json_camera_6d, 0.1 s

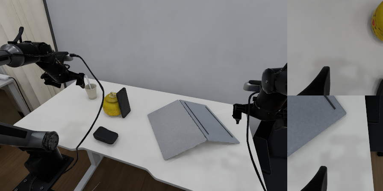R 379 91 524, 28 58 76, 90 13 -43, 100. L -313 -46 673, 2 40 92, 100 1 -3, 99. Camera 620, 0 -82 -58
{"right": {"position": [0.379, 0.091, 0.524], "rotation": [0.345, -0.802, 0.488, 0.895, 0.125, -0.428], "gripper": 0.100}, "left": {"position": [-0.313, -0.046, 0.673], "rotation": [0.025, -0.918, 0.395, 0.999, 0.014, -0.032], "gripper": 0.099}}

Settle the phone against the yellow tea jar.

{"right": {"position": [0.392, 0.091, 0.480], "rotation": [0.443, -0.847, 0.294, 0.854, 0.299, -0.425], "gripper": 0.099}, "left": {"position": [-0.313, -0.046, 0.673], "rotation": [0.027, -0.918, 0.396, 0.999, 0.015, -0.033], "gripper": 0.100}}
